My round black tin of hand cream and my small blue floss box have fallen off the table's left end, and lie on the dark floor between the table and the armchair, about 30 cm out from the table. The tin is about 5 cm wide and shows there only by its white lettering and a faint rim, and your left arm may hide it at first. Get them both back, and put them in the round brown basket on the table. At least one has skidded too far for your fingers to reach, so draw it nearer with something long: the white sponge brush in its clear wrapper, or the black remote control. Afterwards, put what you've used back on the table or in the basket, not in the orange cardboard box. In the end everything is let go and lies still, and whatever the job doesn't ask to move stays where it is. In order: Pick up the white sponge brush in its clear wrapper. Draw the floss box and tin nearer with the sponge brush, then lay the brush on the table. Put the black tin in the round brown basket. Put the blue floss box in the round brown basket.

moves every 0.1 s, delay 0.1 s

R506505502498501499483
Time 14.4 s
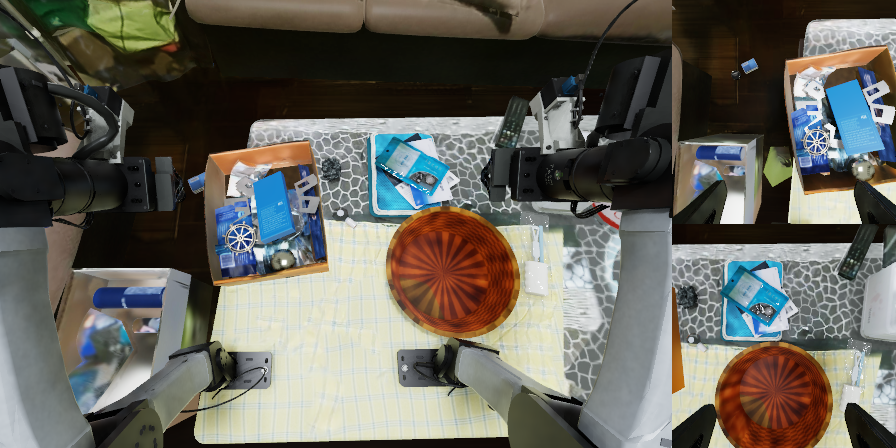C570 R574610307499588547600500502093 L434609304498588547600500504092

R511511503496502499483
R522521504493503498492
R529527504491504497500
R531528505491504496500
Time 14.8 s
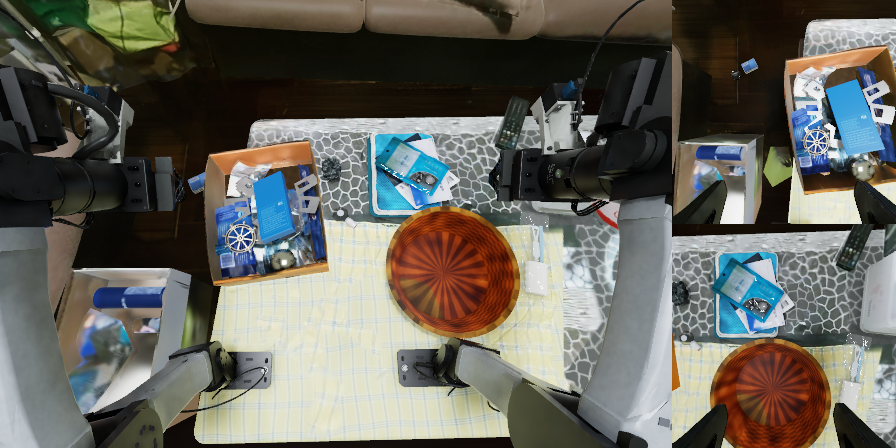C570 R577614307500591542600501499077 L434609304498588547600500504092

R532528503491503496500
R533529501491503496500
R533529499491503496500
R532530497490503497500
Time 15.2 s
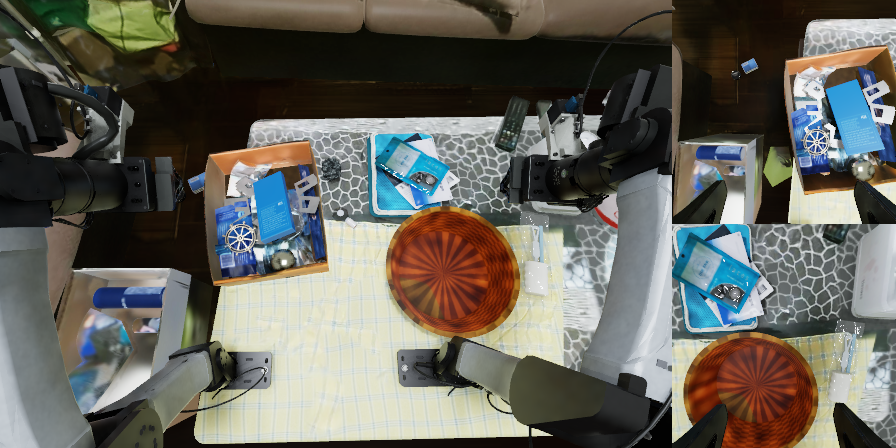C570 R587625308503595531600499493077 L434609304498588547600500504092

R533530494490502497500
R532530493490502497500
R531530490490502498500
R531530488490502498500
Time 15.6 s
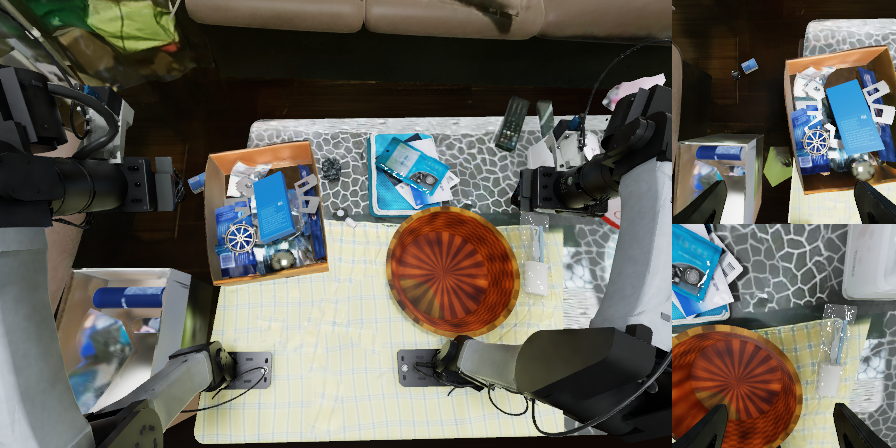C570 R597635306505598520599497489077 L434609304498588547600500504092

R530530487490502499500
R529530485490501499500
R528531483490501500500
R527531482490501500500
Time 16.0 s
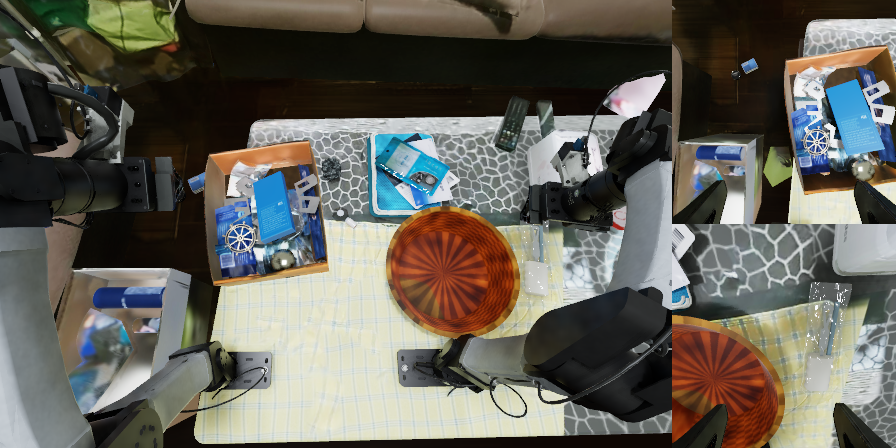C570 R606645301504600508599497486077 L434609304498588547600500504092

R525531480490501501500
R523530478490501502500
R521528478491501502500
R516520484493500501500
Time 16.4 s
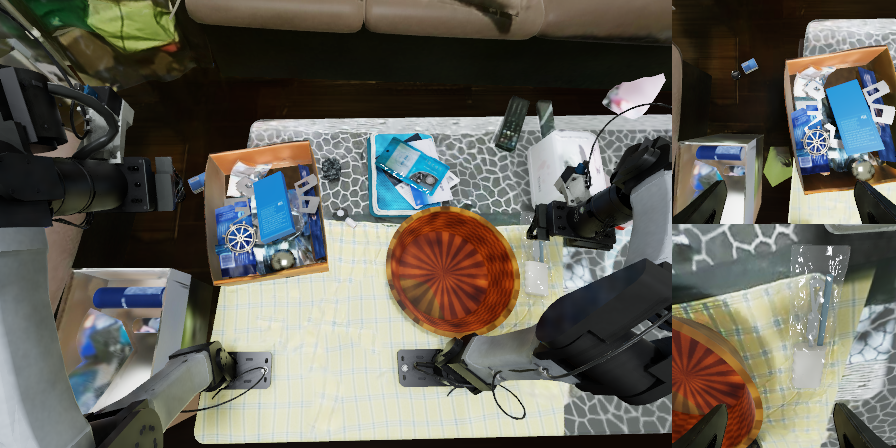C570 R614656293500600496598499482077 L434609304498588547600500504092

R513517486494499501500
R511514488495499500500
R511515488495500501500
R510513489496500501500
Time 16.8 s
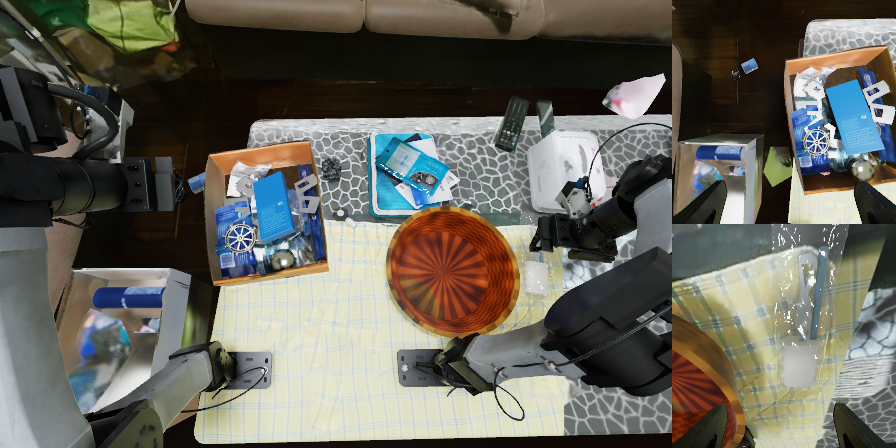C570 R616660290498600491598500481077 L434609304498588547600500504092

R509511491497499500500
R507509492497499500500
R506508493497499500500
R506509492497500500500
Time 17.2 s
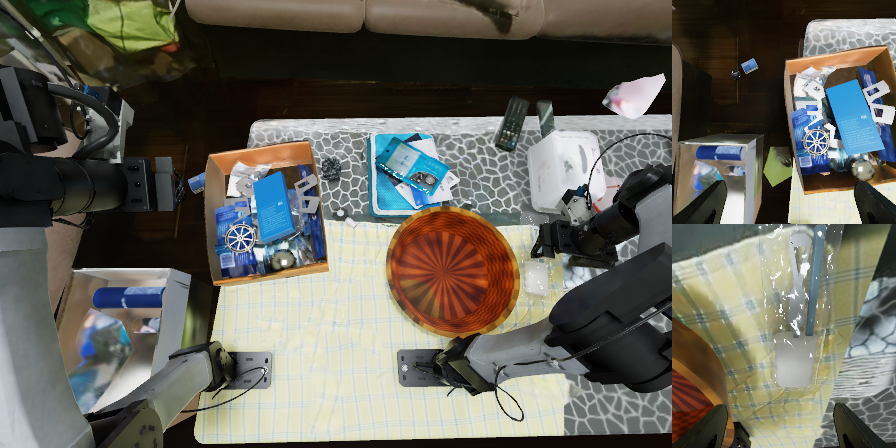C570 R618663287496599488598501481077 L434609304498588547600500504092

R506509492497500500500
R506508493
R506506495
R504504497
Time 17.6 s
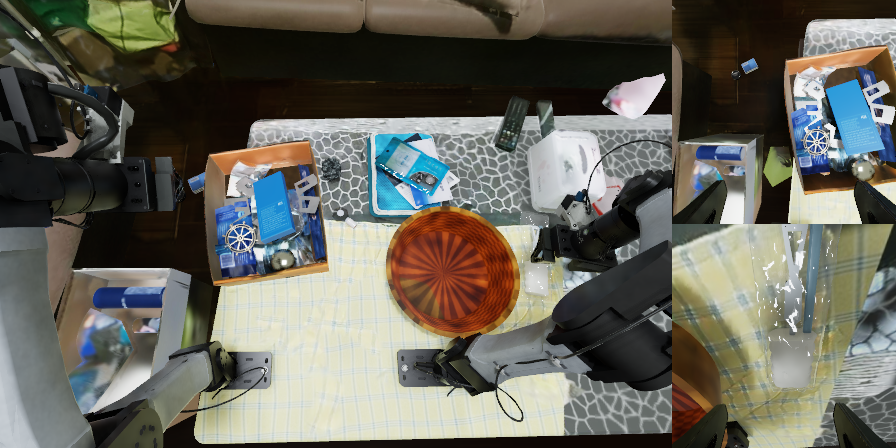C570 R618665285496599486598502480077 L434609304498588547600500504092

R504503498
R504503498
R504503498
R504503498
R503503498
R503503499
R502502499
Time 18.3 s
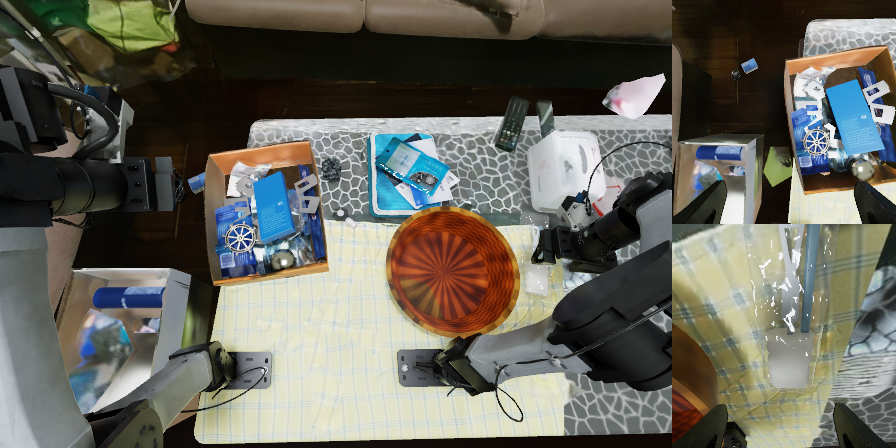C570 R619665285496599486598501481077 L434609304498588547600500504092

R502502499
R503502499
R502502499
R502502499
R502501499
R502501499
R502501499
R502501499
R502501499
R502501499
R502501500
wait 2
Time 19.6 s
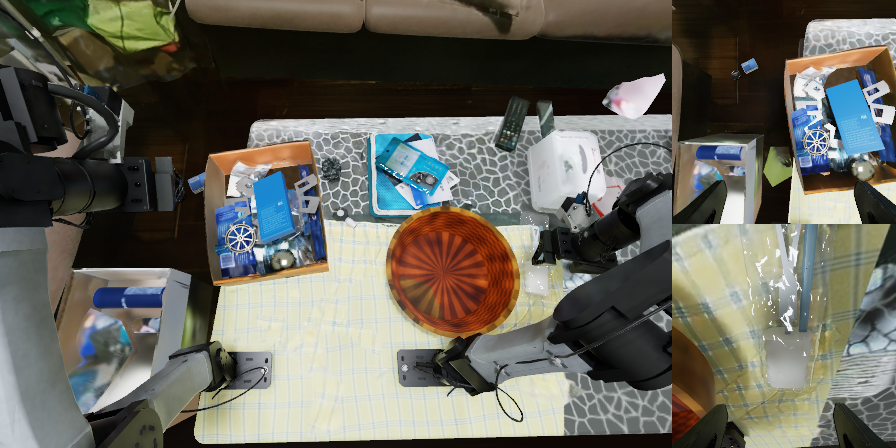C570 R619666284496599485598501481077 L434609304498588547600500504092

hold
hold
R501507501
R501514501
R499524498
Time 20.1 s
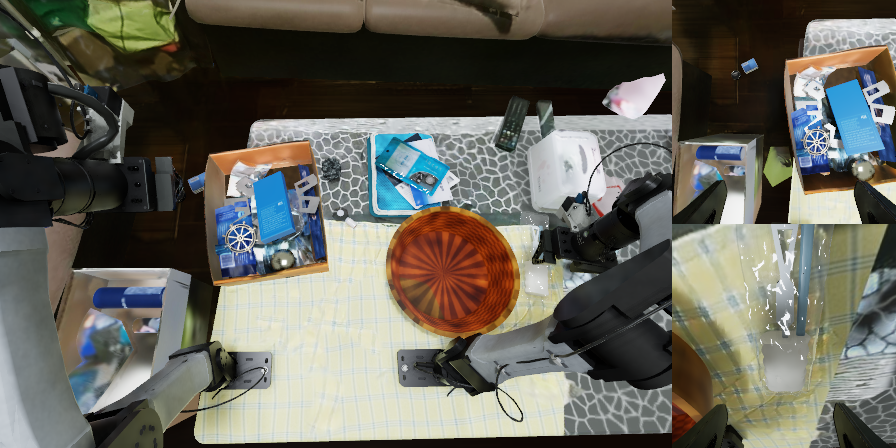C570 R620667285497599486598500481077 L434609304498588547600500504092

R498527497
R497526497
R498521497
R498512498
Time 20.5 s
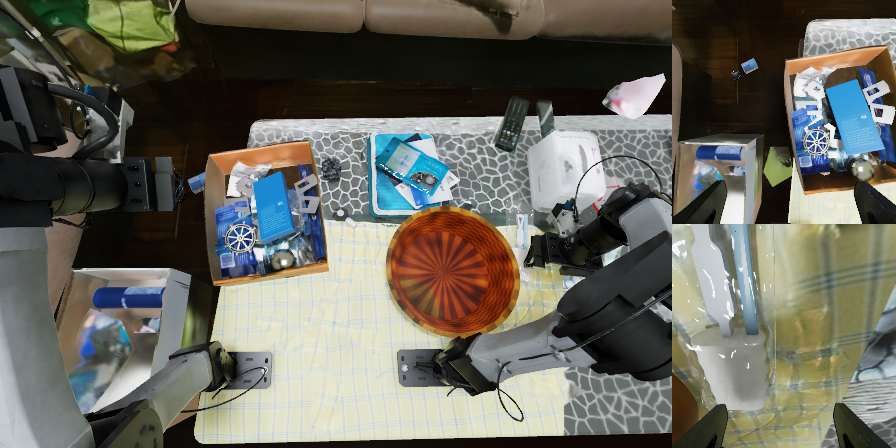C570 R620676285497599486598500481077 L434609304498588547600500504092

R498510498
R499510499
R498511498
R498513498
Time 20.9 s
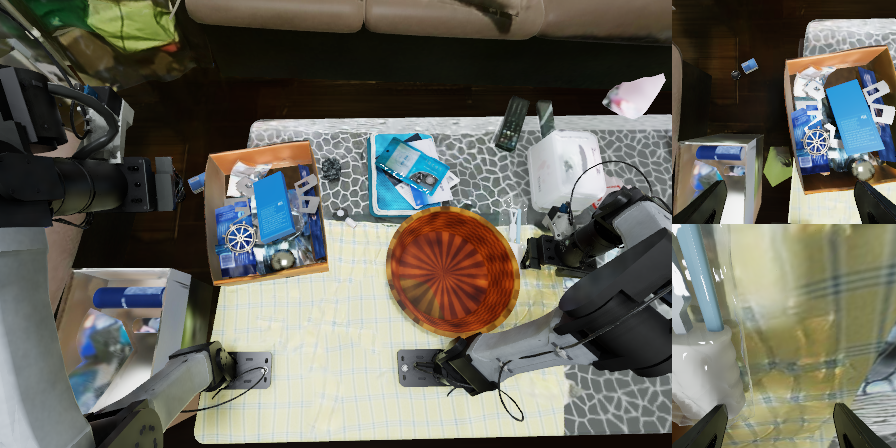C570 R620679285497599486598500481077 L434609304498588547600500504092

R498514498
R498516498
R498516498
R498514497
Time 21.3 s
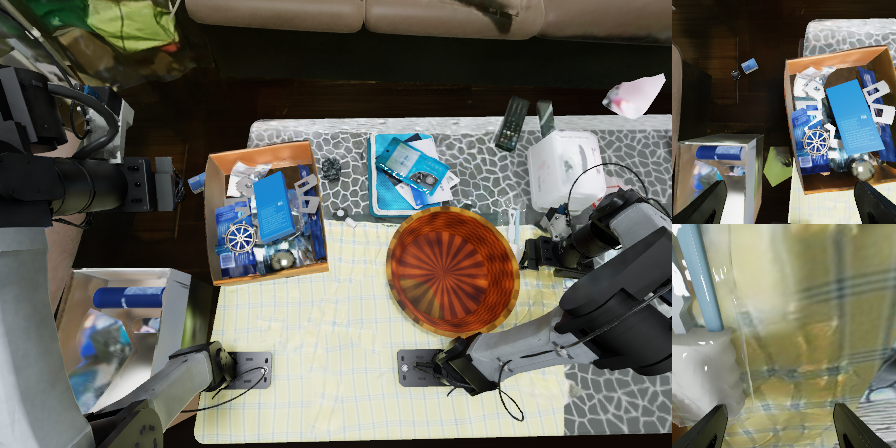C570 R620680285498599487598500481076 L434609304498588547600500504092

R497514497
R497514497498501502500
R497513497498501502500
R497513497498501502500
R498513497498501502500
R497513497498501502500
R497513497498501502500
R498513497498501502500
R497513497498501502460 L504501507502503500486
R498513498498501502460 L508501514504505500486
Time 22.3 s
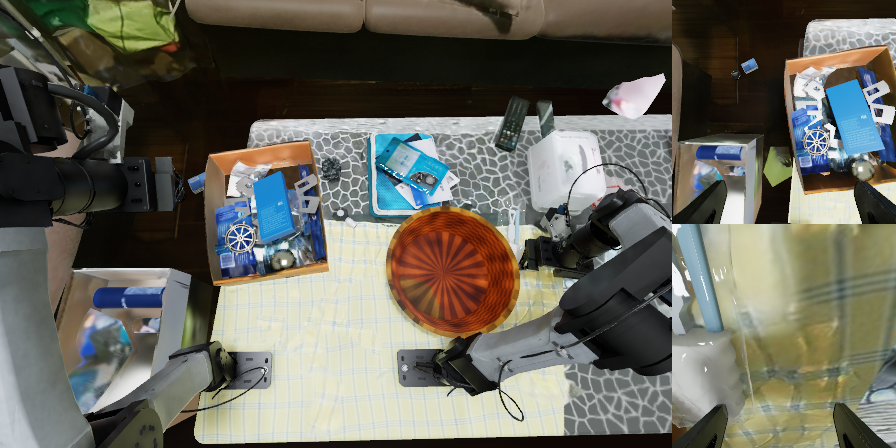C570 R619681285495599488598503482056 L434609304498588547600500504085

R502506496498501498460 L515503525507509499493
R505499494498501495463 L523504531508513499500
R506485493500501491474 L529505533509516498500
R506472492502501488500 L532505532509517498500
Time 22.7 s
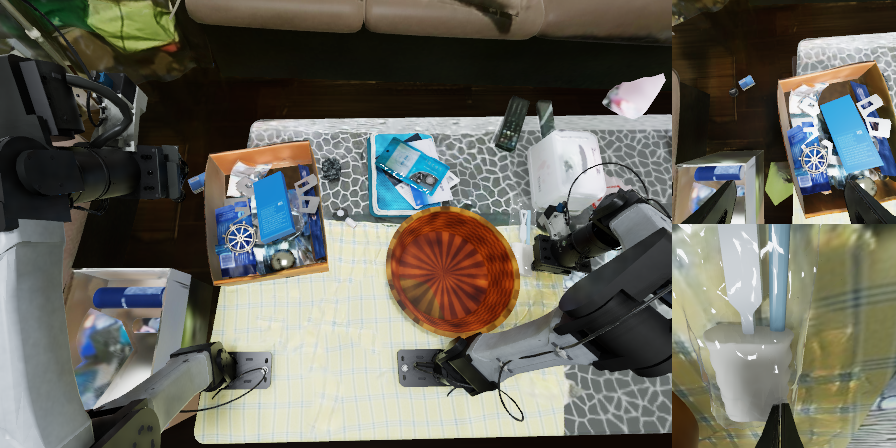C570 R619680286495599491598503482002 L438610312501584555600502496078

R504459496506500487500 L533504528509516497500
R503449502510498486500 L532504524508515497500
R501454504509497489500 L528504519506513497500
R496458506507492491500 L531503519507514498500
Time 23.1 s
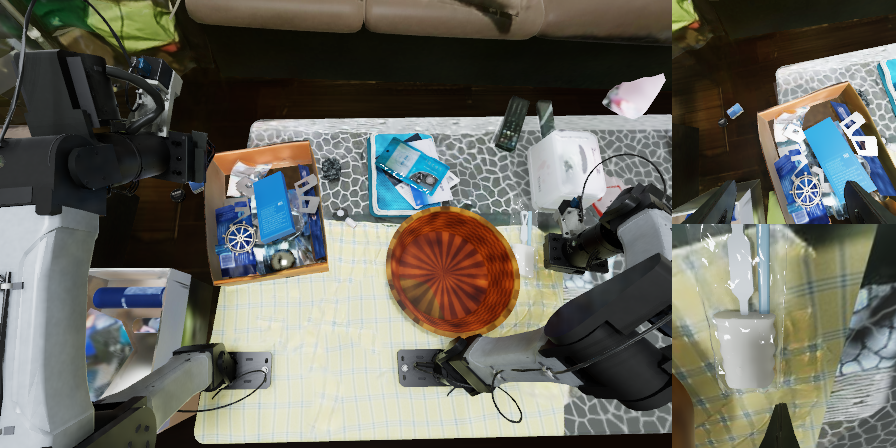C570 R621667286510599499598490482000 L447611323511577563598502480078

R494458511507487492500 L536503522508516498500
R496465512506489493500 L528503515506513498500
R495463518507485493500 L530504513506513498500
R492463521506481494500 L535503515508515497500
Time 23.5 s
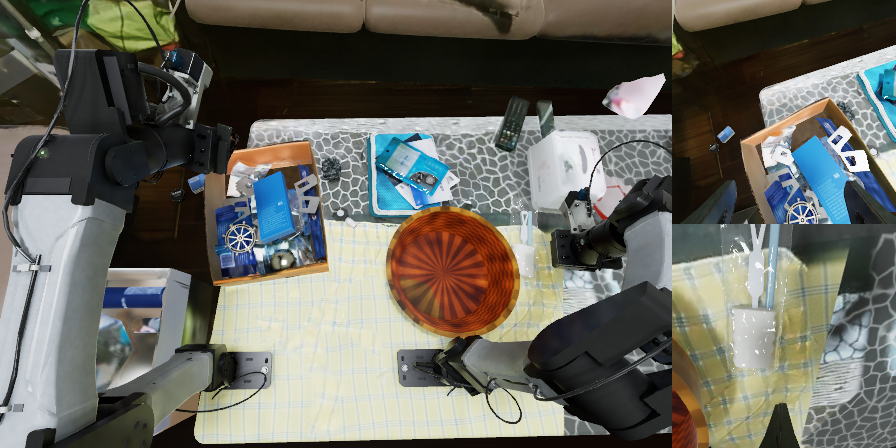C570 R620660287515599503599486491000 L455612330520571568595503469078

R489460524506476493500 L543502516510518497500
R489458526507475493500 L545504515509519497500
R487459524507474493500 L547504512509519497500
R485460524507474494500 L548504509509519497500
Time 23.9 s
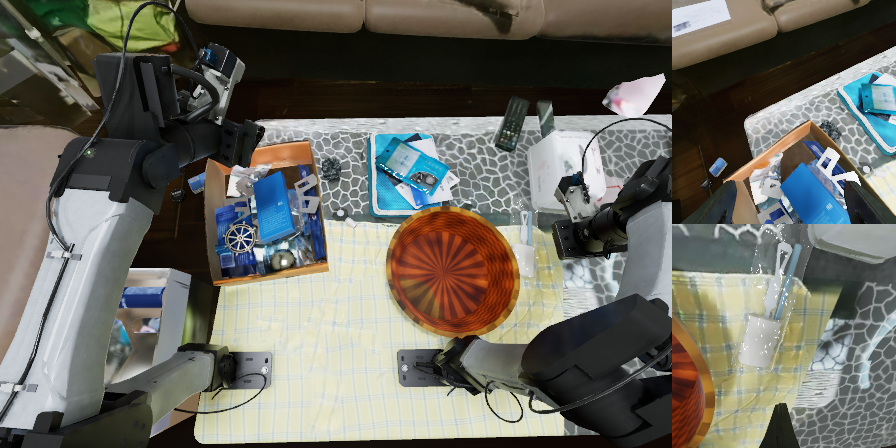C570 R618653292518598508598481510000 L467612336531563571589506455078

R482460523507473494500 L549504505509519497500
R480459523507473494500 L549503503510519497500
R479459521507473494500 L549503500510519497500
R478458520508473494500 L549504497510519497500
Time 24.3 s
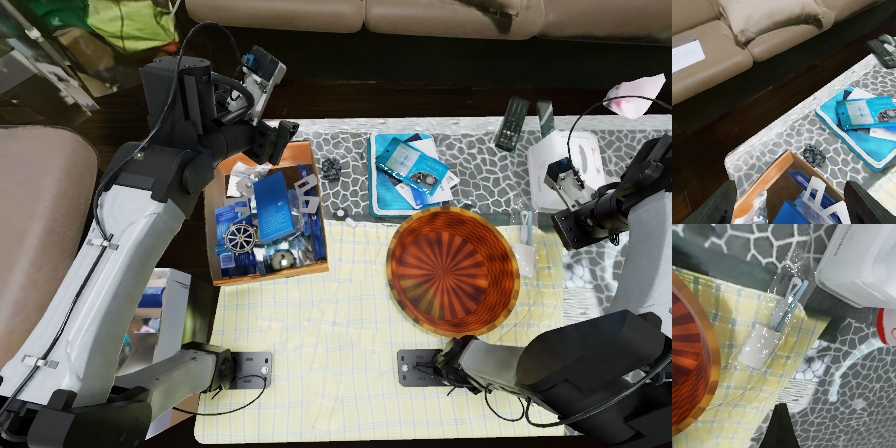C570 R614643299521597516590475537000 L484612339548551572579512439078

R477459519508473494500 L549504494509520497500
R475459518508473494500 L549504492509520497500
R474459516507473494500 L548503489510519497500
R473459514507473493500 L548503485510519497500
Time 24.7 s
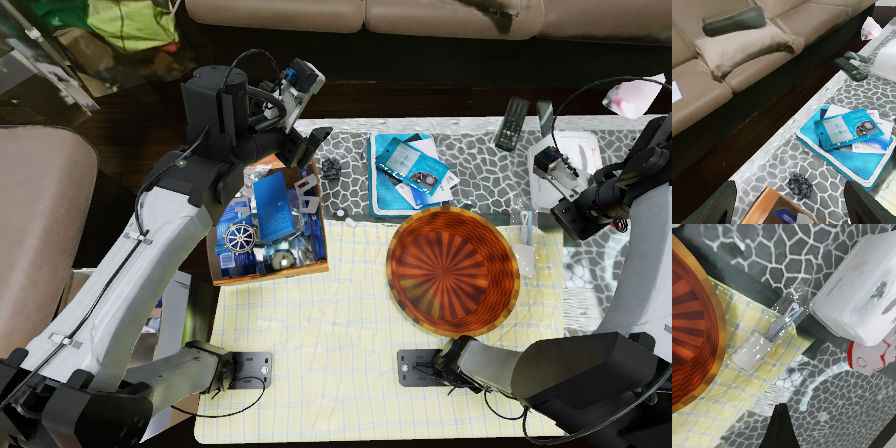C570 R610636303521595523578469555000 L497612339560541568568517429078

R473459513508473493500 L547503482510519497500
R472459512508473493500 L546504480510519497500
R471459510508473493500 L544504477510519497500
R470460508508473493500 L543505475510519497500
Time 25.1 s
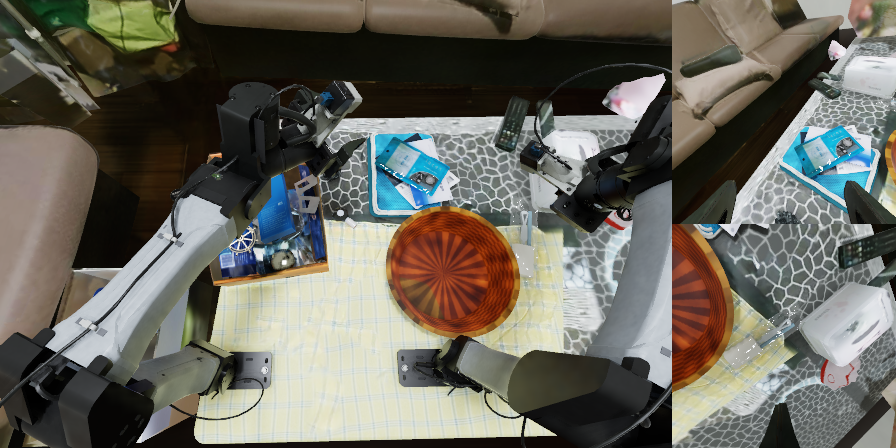C570 R603626307520593532557462573000 L514611334575528560554526420078

R470460506508473493500 L541504473510519497500
R469460505508473493500 L540504470510519497500
R468461503508473492500 L538504468510519497500
R467462502507473492500 L537504466511519497500
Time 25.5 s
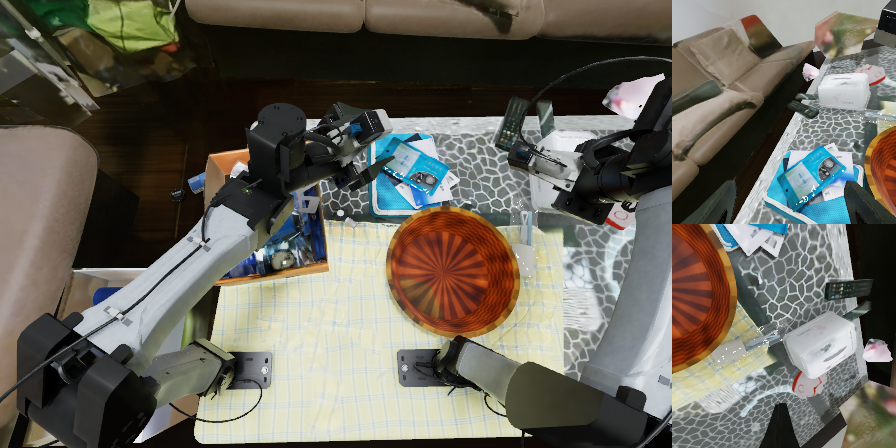C570 R598618309519590539537457582000 L525611327585519550542534416078

R465465499507473493500 L534505464511518497500
R463468498508473493500 L532506462510518497500
R460475495507474495500 L528505462509517497500
R460480493507477496500 L524504465508515497500
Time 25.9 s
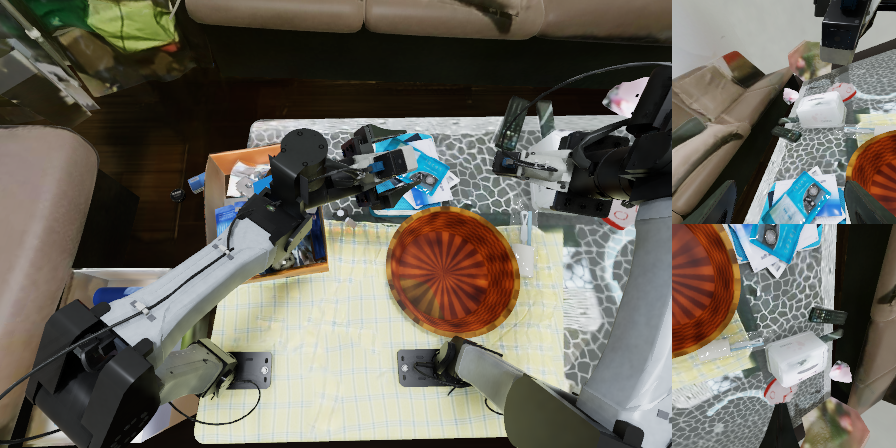C570 R589611310515587547512452587000 L536611317593509536529544415078

R465485493505482498500 L519504471507512497500
R469492492504486500500 L514505478505510498500
R472499493502488501500 L510505483503508499500
R474501493501490502500 L508504485503507499500
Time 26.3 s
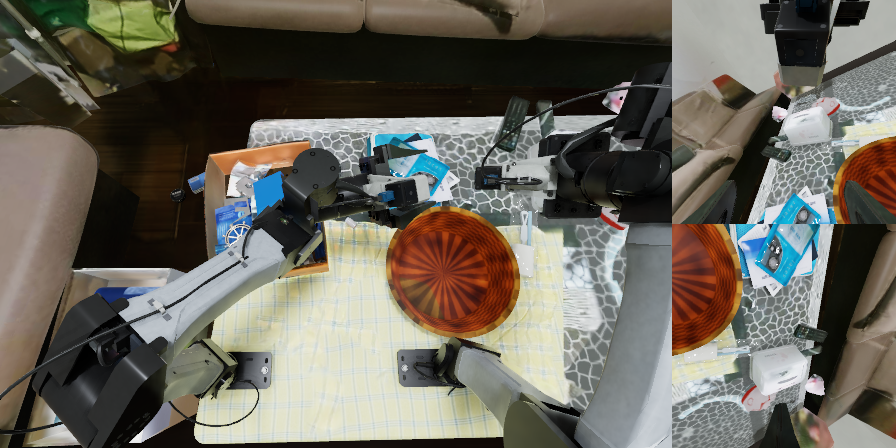C570 R580608308510585552494449586000 L542611308597503525521549416078

R477499494502491502500 L507503486503506499500
R481498495503493502500 L506503489502505500500
R482497495503494502500 L505504492501504500500
R482497496503494503500 L504503494501503500500
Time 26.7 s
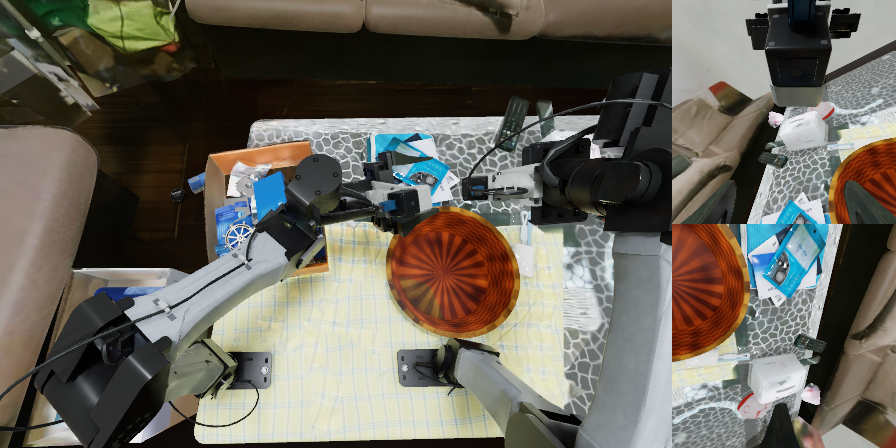C570 R576610308507585552489449585000 L543611306597502523519551416078

R482497496503494503500 L503503495
R482497495503494503500 L503502495
R483497495503494502500 L503502495
R486496496503495502500 L503502495
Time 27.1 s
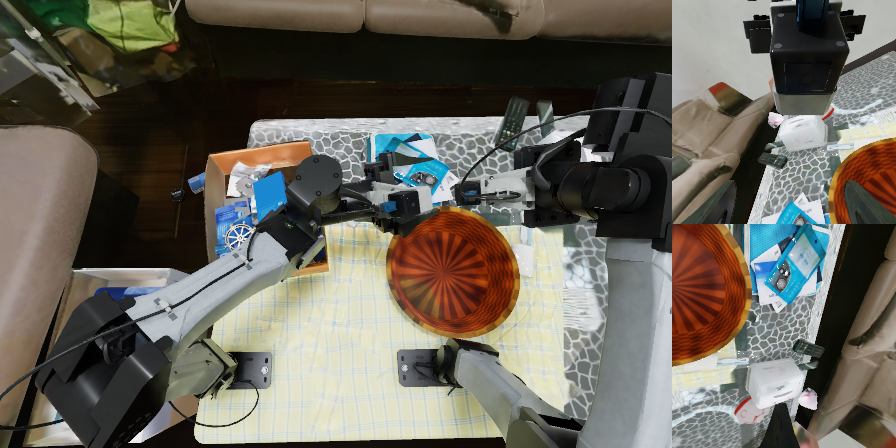C570 R573610307505585552486449585000 L543611306597502522518551416078

R489495497502496502500 L503502495
R490495497502497502500 L503502495
R490495497502497503500 L502502496
R490495497502497503500 L501502498
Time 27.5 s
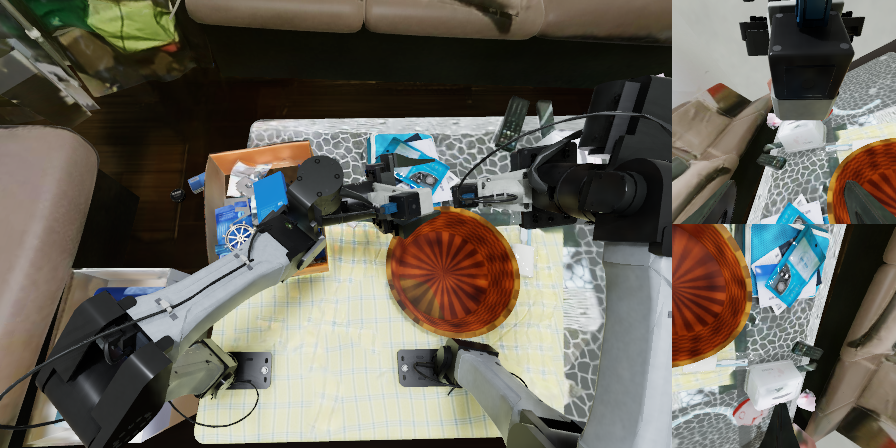C570 R573610307505585552485449585000 L544611305598502521517552416078

R490495497502497503500
R490495497502497502500
R491495497502497502500
R492495497502498502500
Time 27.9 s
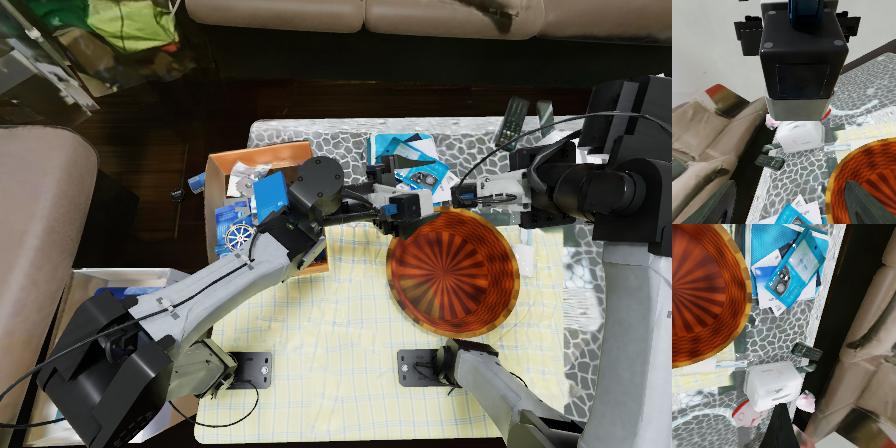C570 R572610307504585552485449585000 L544612305598502520517552416078

R493495497502498502500
R493495497502498502500
R493495497502498502500
R493495497502498502500
R494495497502499502500
R495495497
R495496498
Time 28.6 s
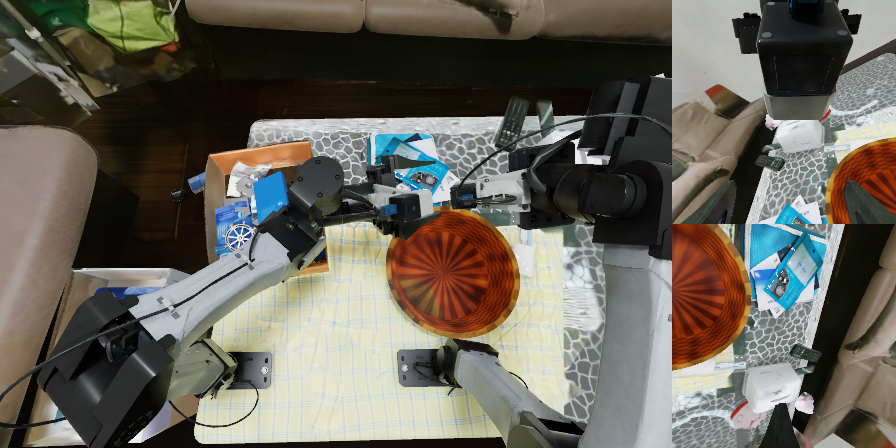C570 R572610307503585553485448584000 L544612305598502520516552416078

R495496498
R496496498
R496496498
R496496498
R496496498
R496496498
R496497498
R497497498
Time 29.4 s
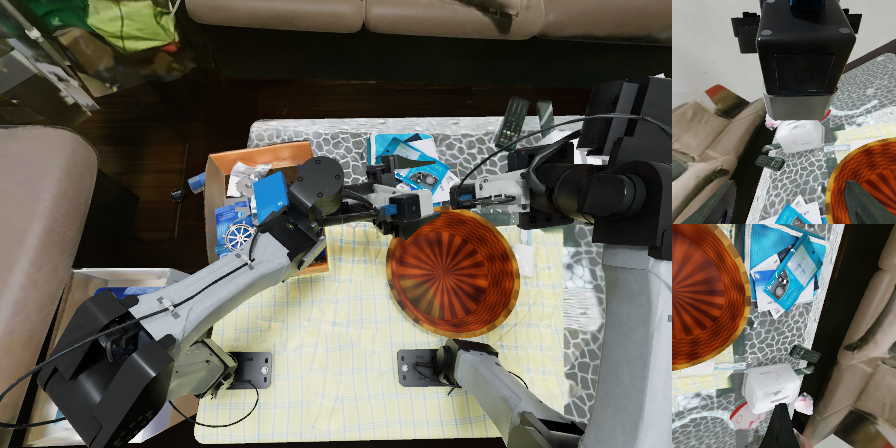C570 R571610307502585553484448584000 L544612305598502520516552416078

R498497498
R498498499
R498498499
R502502501499504502540
R507507503498508504540
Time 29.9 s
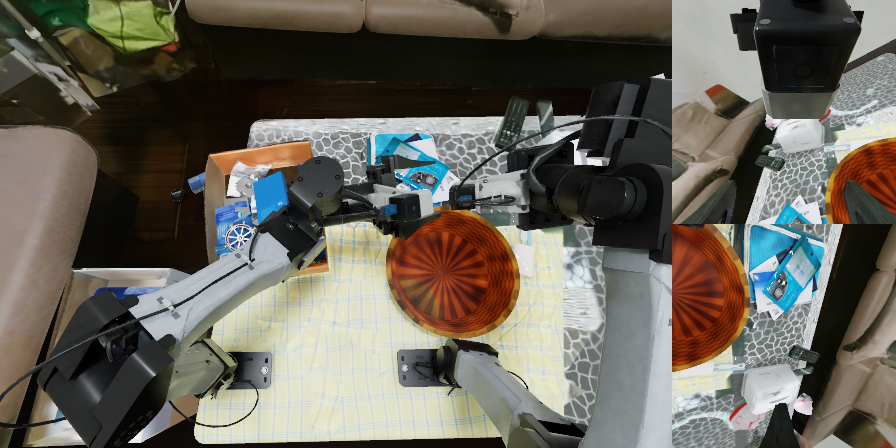C570 R571610307502584554485447584009 L544612305598502520516552416078

R514514506496514507540
R519521509493519510531
R524527510491523511521
R524529510492525512506
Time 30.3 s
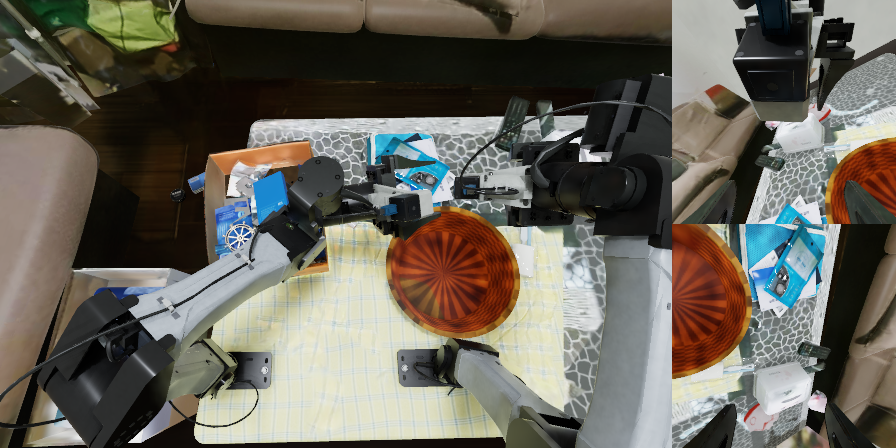C570 R575614308504587548501451587070 L544612305598502520516552416078

R525529508493526512500
R525528506493527512500
R525529505492527512500
R525529504492527512500
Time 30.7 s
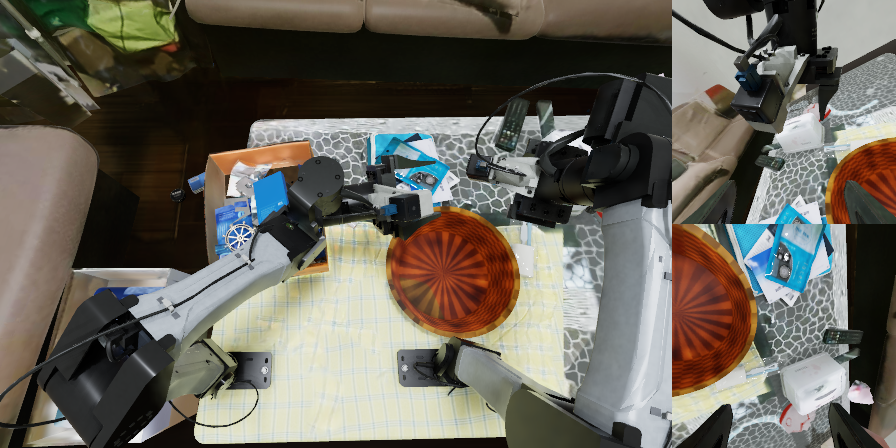C570 R583622310506591540529460587070 L544612305598502520516552416078

R525530502493527511500
R525530501493527511500
R525530499493527511500
R525531499493527511500
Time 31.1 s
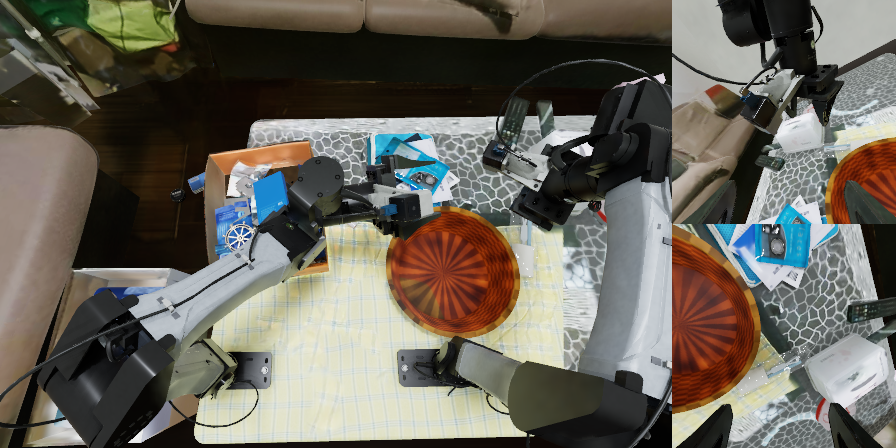C570 R591630310506595532554470578070 L544612305598502520516552416078

R524531497493527511500
R524531496493528511500
R523531494493528510500
R523531493493528510500
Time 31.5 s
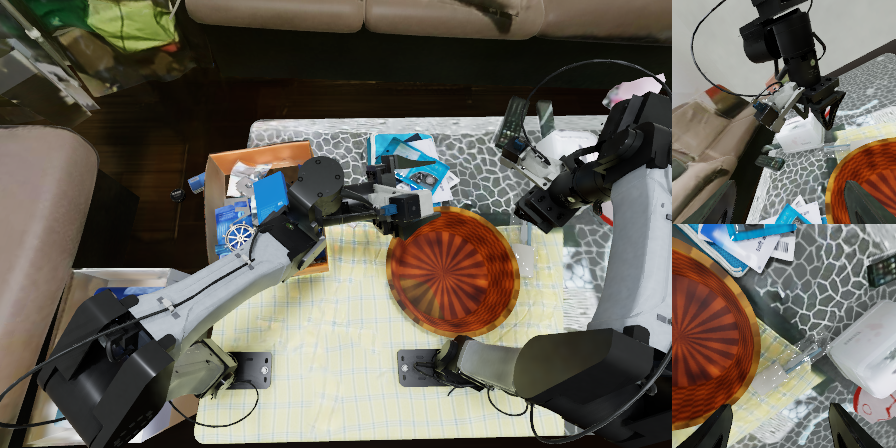C570 R597637309505597525573480565070 L544612305598502520516552416078

R522532491493528510500
R522532490493528510500
R521532489493528509500
R520531488493528509500
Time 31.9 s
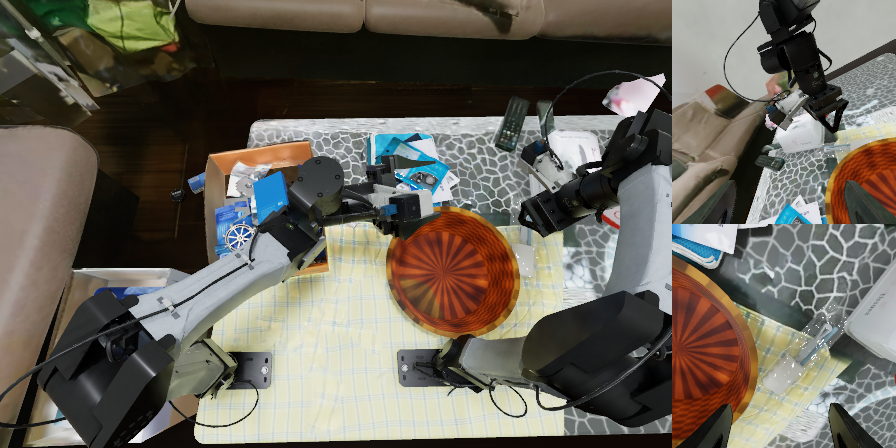C570 R604645306502599517590491543070 L544612305598502520516552416078

R519531487493528509500
R519532485493528509500
R518532484493528509500
R516530485493526508500
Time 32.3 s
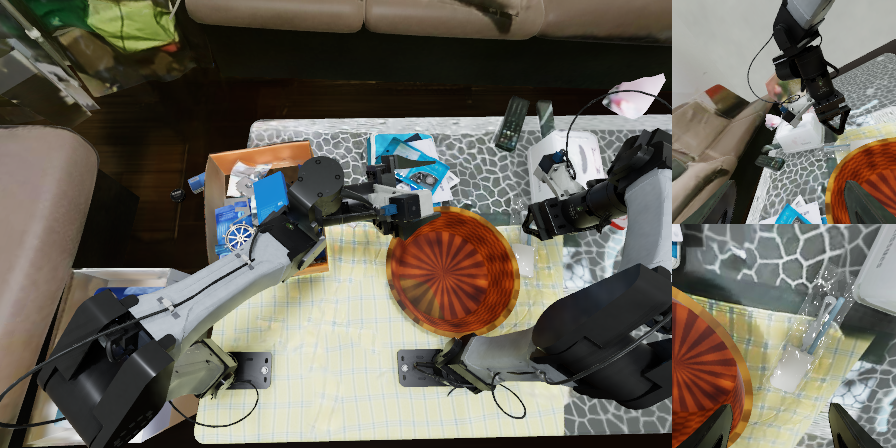C570 R611655301498600509599501514070 L544612305598502520516552416078

R511523488495520507500
R509521490495517506500
R508519490496515505500
R508519490496514505500
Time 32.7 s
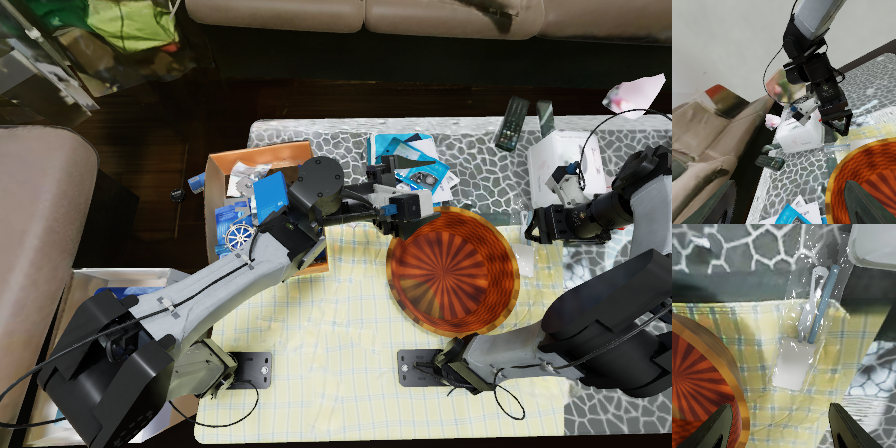C570 R614660298494600505600506496070 L544612305598502520516552416078

R507517490496513505500
R505515492497510504500
R505515492497509504500
R504515492497509504500
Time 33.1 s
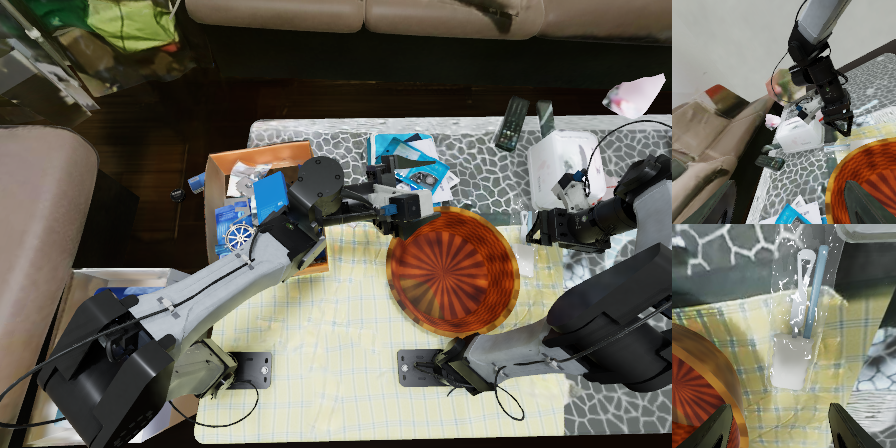C570 R615662296492600503599508487070 L544612305598502520516552416078

R505516492496509504500
R504515492496509503500
R503512494497507503500
R503510494498505502500
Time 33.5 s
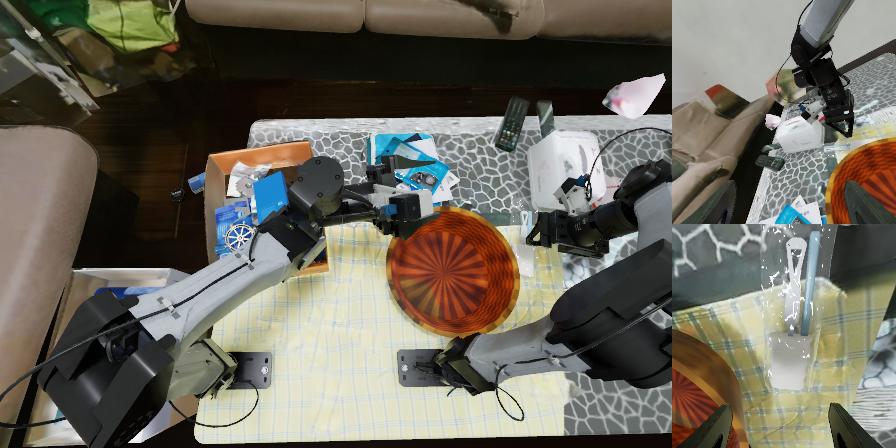C570 R616664295490600502597510480070 L544612305598502520516552416078

R503509495498503502500
R502509495498503502500
R502509496498502502500
R502509496498502502500
R502509496498502502500
R502508496
R502508496
R502508496
R502508496
R502508496
